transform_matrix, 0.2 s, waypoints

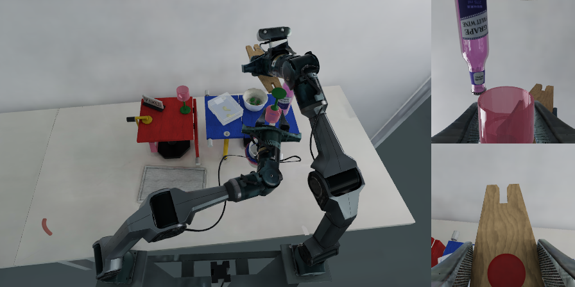R 482 -160 420, 81 16 -56, 20 -98 0, 58. L 349 -187 336, 97 -23 0, 23 97 0, 45. Camera -123 11 916, 54 -3 -84, -4 -100 1
right matrix: 0.551 0.199 0.811 0.482 0.116 -0.980 0.162 -0.160 0.827 0.004 -0.563 0.420; gripper: 0.058
left matrix: 0.003 0.230 0.973 0.349 -0.002 0.973 -0.230 -0.187 -1.000 -0.001 0.003 0.336; gripper: 0.045

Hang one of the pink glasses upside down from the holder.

right matrix: 0.552 0.199 0.810 0.482 0.116 -0.980 0.162 -0.160 0.826 0.005 -0.564 0.420; gripper: 0.046
left matrix: 0.002 0.221 0.975 0.368 -0.001 0.975 -0.221 -0.184 -1.000 -0.001 0.002 0.333; gripper: 0.032
